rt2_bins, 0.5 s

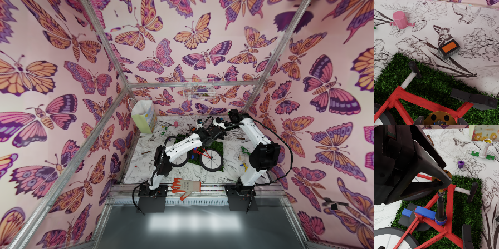R 331 -124 260, -1 88 -48, 100 1 1, 93. L 328 -21 244, 75 19 -63, 22 -97 -3, 28. Camera -116 49 883, 64 1 -77, 0 -100 -2

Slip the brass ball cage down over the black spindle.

0 128 128 128 128 128 128 0 128 128 117 128 128 128 255
